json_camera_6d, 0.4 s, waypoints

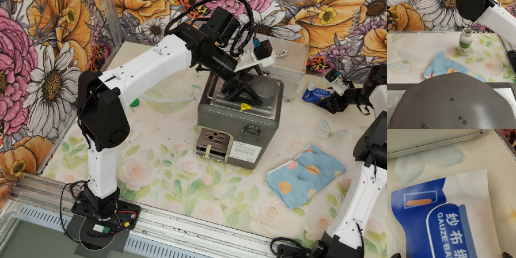R 509 -125 957, -39 -12 91, 70 -69 21, 76. L 168 -97 636, 82 53 20, -35 75 -56, 76. Camera 771, 1 -54 -84
{"right": {"position": [0.509, -0.125, 0.957], "rotation": [-0.602, -0.717, -0.353, 0.695, -0.687, 0.211], "gripper": 0.076}, "left": {"position": [0.168, -0.097, 0.636], "rotation": [0.449, -0.395, -0.802, -0.346, 0.750, -0.564], "gripper": 0.076}}

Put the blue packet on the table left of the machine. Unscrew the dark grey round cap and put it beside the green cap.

{"right": {"position": [0.502, -0.118, 0.962], "rotation": [-0.583, -0.738, -0.341, 0.701, -0.669, 0.249], "gripper": 0.052}, "left": {"position": [0.170, -0.105, 0.626], "rotation": [0.421, -0.385, -0.821, -0.312, 0.789, -0.530], "gripper": 0.067}}
